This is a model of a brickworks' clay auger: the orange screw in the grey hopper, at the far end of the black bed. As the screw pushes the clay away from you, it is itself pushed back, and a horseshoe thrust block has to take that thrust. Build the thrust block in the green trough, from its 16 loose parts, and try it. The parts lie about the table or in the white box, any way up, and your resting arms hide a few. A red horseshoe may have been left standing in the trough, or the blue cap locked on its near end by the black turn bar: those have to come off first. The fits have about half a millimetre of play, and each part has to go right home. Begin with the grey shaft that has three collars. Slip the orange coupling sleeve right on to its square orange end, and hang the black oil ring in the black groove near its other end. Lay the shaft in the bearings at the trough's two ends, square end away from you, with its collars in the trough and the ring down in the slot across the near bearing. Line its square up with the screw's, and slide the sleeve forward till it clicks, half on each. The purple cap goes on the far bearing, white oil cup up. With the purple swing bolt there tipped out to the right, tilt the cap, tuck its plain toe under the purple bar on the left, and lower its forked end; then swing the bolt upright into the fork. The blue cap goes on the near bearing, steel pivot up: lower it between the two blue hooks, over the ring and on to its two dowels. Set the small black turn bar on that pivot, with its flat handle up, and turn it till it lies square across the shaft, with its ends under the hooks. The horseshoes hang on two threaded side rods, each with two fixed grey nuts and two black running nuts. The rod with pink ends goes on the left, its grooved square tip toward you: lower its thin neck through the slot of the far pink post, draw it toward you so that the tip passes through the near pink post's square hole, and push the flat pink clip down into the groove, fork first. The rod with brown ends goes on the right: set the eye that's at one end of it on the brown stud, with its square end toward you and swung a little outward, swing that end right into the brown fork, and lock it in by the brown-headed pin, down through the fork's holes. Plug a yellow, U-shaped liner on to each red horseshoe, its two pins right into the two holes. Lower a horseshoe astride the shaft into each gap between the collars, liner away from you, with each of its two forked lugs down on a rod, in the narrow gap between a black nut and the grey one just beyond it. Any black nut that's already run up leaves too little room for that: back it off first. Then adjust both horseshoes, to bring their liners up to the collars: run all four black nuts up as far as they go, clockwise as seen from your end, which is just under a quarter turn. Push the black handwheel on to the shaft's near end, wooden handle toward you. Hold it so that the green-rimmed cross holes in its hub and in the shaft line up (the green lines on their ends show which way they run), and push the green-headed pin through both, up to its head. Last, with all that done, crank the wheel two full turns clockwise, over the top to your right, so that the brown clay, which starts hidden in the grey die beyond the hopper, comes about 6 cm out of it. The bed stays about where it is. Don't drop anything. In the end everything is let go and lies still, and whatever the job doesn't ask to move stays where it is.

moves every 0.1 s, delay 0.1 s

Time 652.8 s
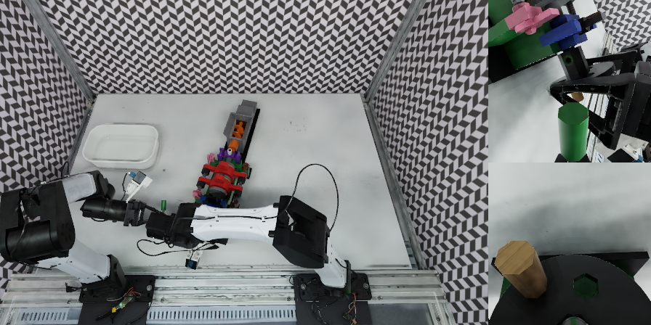C559 R472704324511586550403498525104 L442694325595531499528415456005

hold
hold
hold
hold
